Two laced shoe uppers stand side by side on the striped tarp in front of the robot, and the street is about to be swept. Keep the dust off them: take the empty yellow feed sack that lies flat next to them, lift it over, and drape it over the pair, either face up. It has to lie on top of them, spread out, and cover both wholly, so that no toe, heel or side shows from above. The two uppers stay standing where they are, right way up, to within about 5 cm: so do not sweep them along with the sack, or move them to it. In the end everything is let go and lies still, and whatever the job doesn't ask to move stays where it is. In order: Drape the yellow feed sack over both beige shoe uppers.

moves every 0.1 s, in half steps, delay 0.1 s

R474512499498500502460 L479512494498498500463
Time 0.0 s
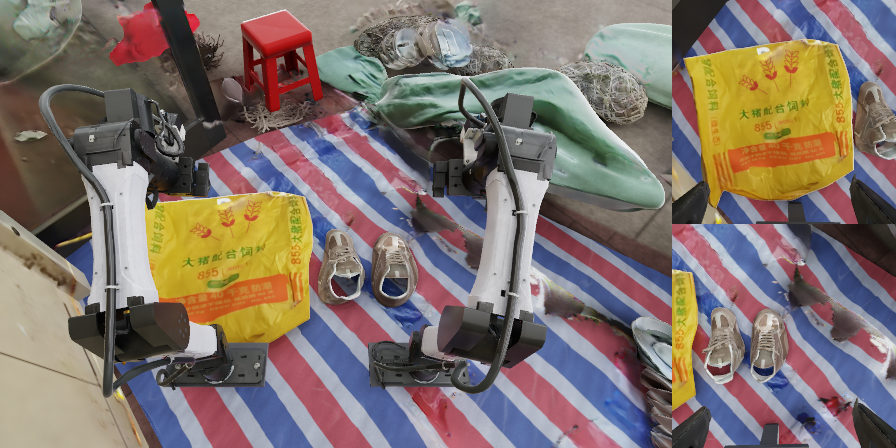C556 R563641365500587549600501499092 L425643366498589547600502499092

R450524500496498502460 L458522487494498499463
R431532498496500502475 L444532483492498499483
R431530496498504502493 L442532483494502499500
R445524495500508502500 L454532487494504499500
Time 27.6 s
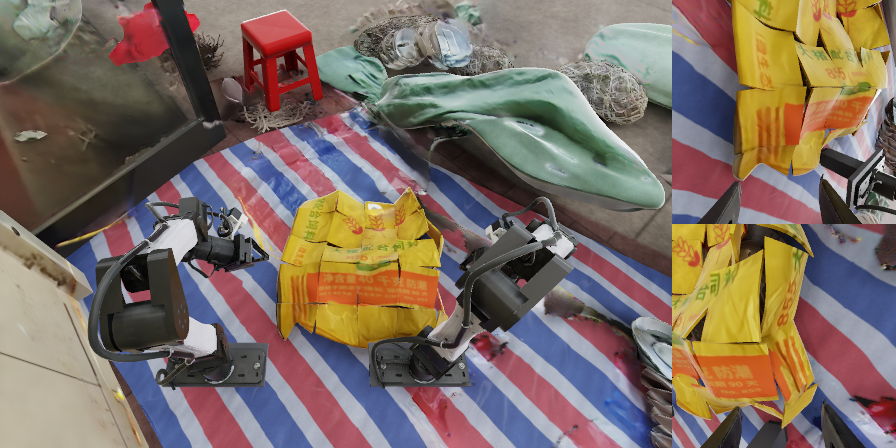C556 R586701351465587534591541489050 L456698356564574520576436494049

R476388571513494470500 L529412523511486543500
R469408574510498469500 L527436525508478549500
R468422572508500469500 L523452527506470554500
R470438570506504469500 L518466530506468554500
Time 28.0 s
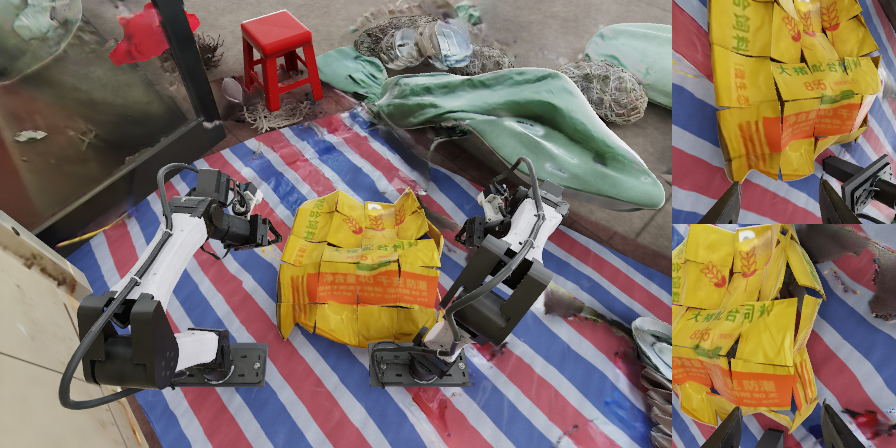C556 R579685363473588538595530499050 L466682359552581527586451485049

R478444571508506469500 L512472535510466553500
R490456554507508475500 L496486533510468545500
R492458551507508475500 L494492533509468543500
R492462553509506475500 L496492533511470543500
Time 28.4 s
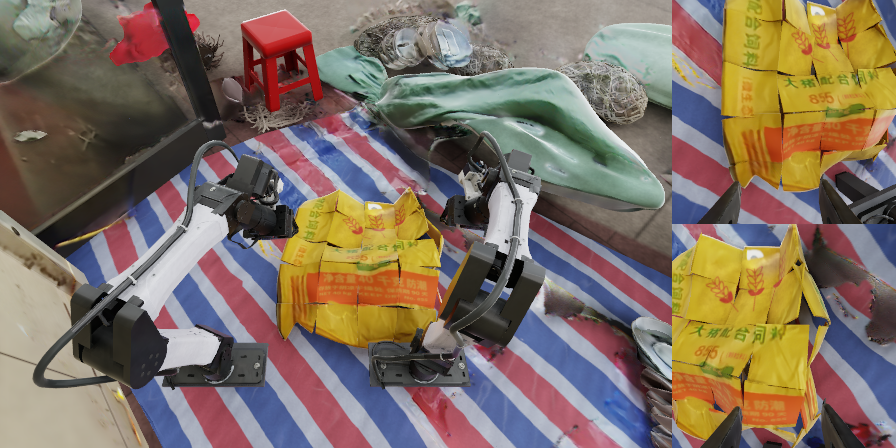C556 R572679372481590539598520502050 L474676361533588533594469489049

R489462558511504474500 L504488536513474541500
R503472540508506479500 L489492529512478533500
R506480535504508481500 L487494528512480529500
R506482535504506483500 L489494524511482527500
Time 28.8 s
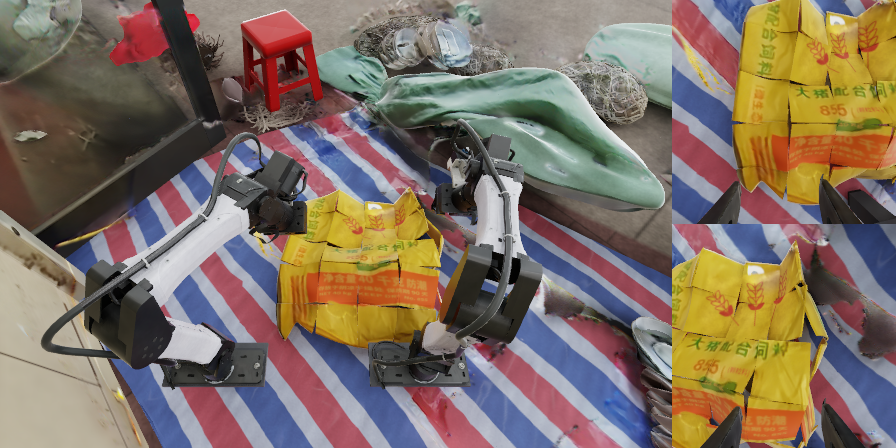C556 R568676379488590542599512504050 L478675364518591538598483494049

R503482538506504483500 L495494523511484525500
R504480534506504483500 L492494521509486525500
R506480532506504485500 L490494521509486523500
R508480531506504485500 L490494521511488521500
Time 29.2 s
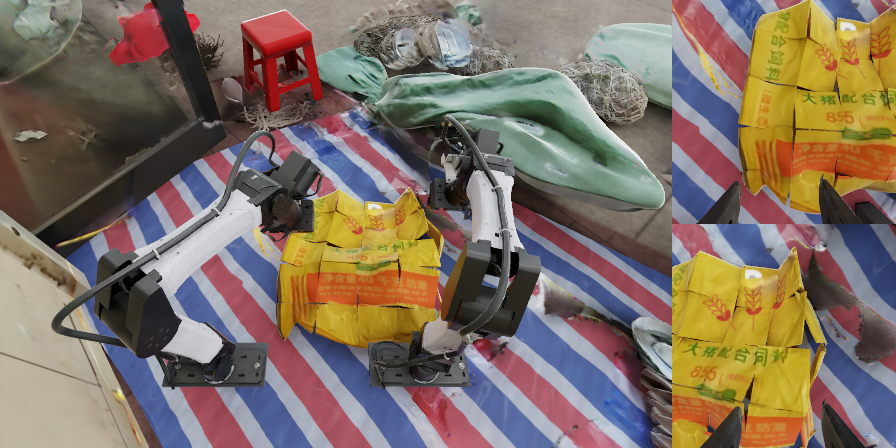C556 R565676382491590542600508505050 L481675366510591540600491497049

R510480531506504487500 L488494520510488519500
R508480529506504487500 L490494517510490519500
R508480529508504487500 L490494517508490519500
R509482525506504487500 L486496516508492517500
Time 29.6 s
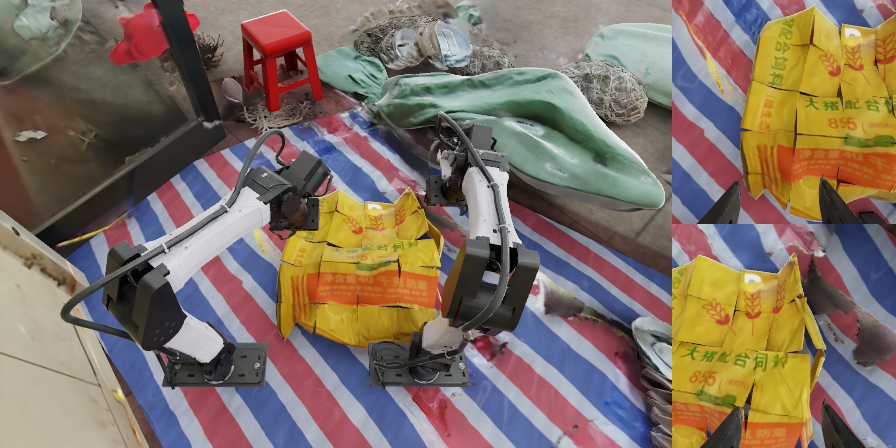C556 R564675384493590543600505505050 L482674367505591542600495499049

R512482519505504489500 L484496514508492513500
R516482516505504491500 L481496512508492513500
R516482516505504491500 L483496512505494511500
R514482514505504491500 L483496512505494511500
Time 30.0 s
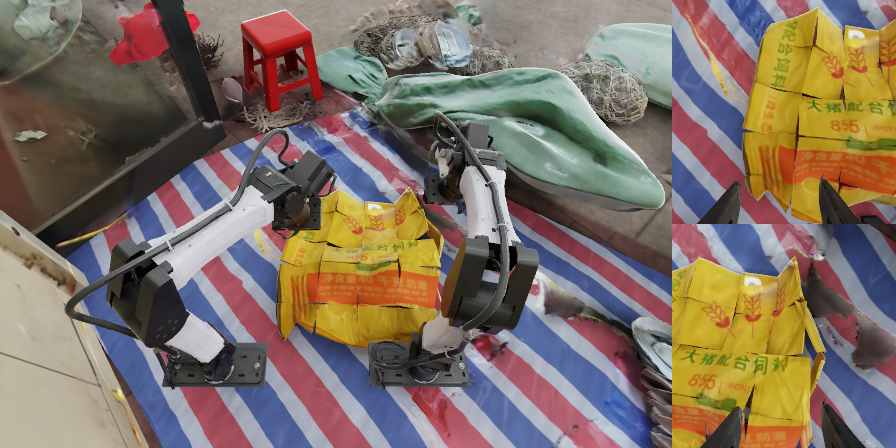C556 R563675385494590544600504505050 L482674367503590543600497500049

R514482514505504491500 L487496510505496509500
R511488511503504494500 L489498507505496507500
R507494507 L492498503
R502498504
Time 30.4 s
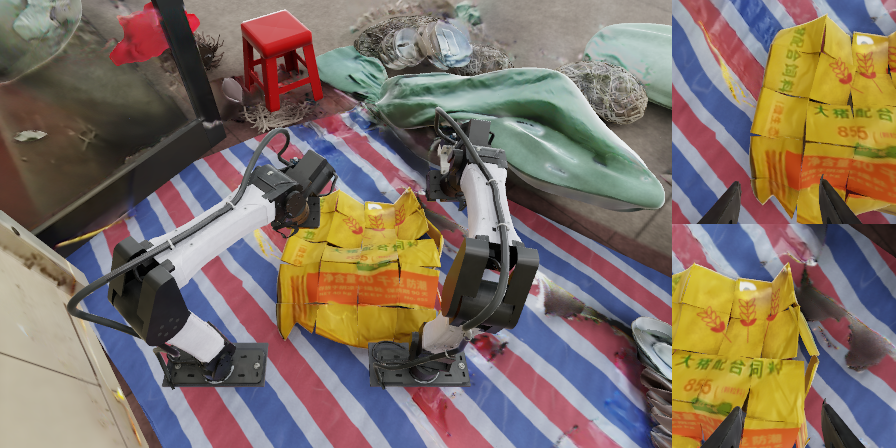C556 R565673387497589545600501504050 L480673369498589545600501502050

hold
hold
hold
hold
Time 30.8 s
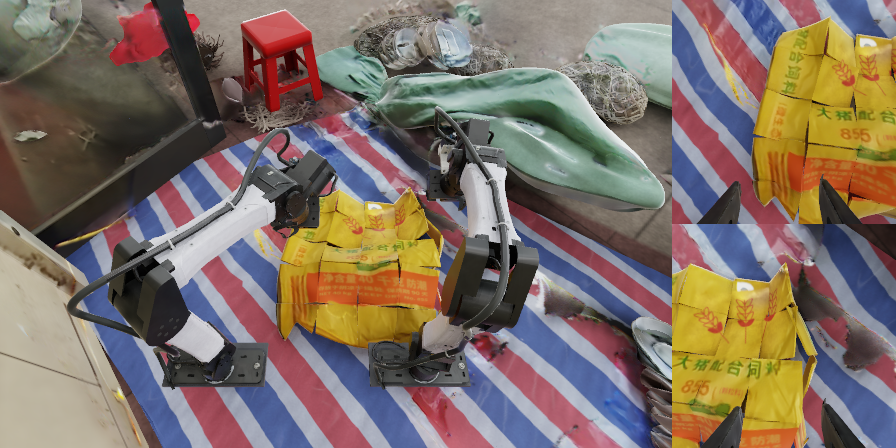C556 R565673387498589545600501503050 L480673369497589546600502502050

hold
hold
hold
hold
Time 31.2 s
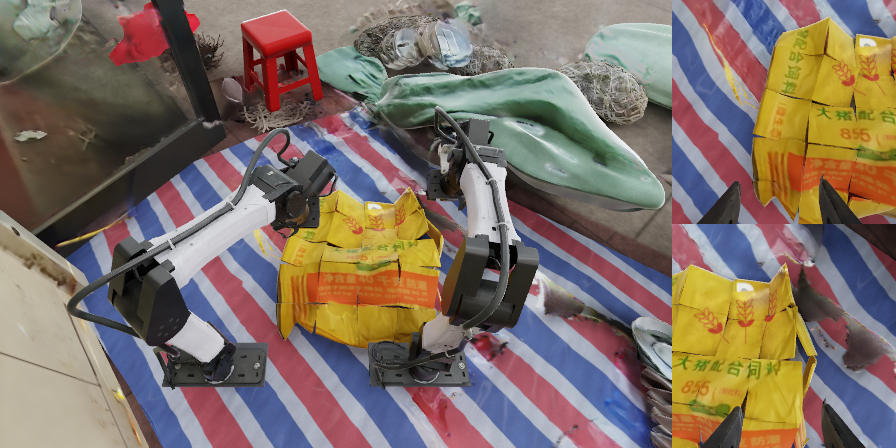C556 R565673387498589545600501503050 L480673369497589546600502502050

hold
hold
hold
hold
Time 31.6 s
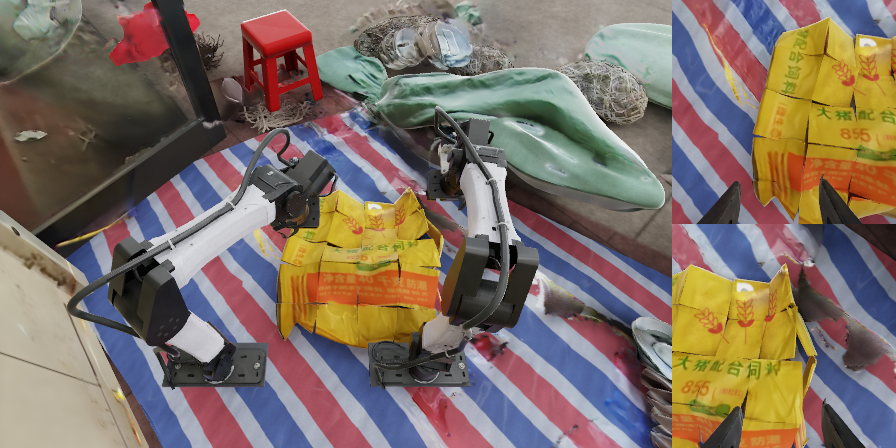C556 R565673387498589545600501503050 L480673369497589546600502502050

hold
hold
hold
hold
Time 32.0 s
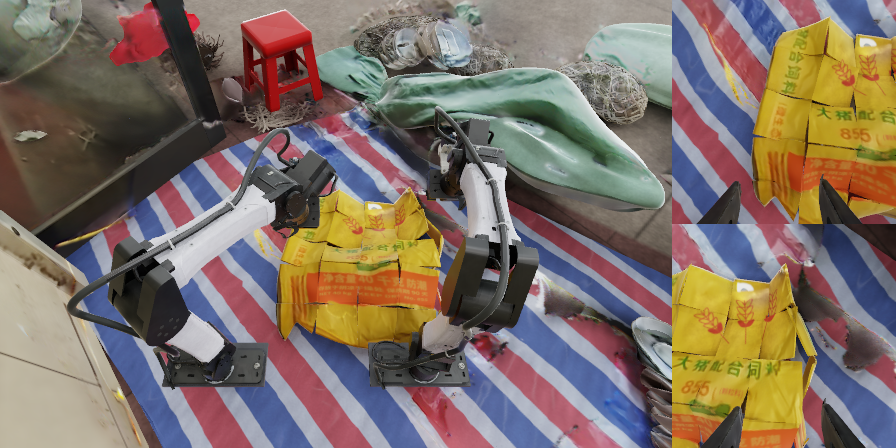C556 R565673387498589545600501503050 L480673369497589546600502502050

done
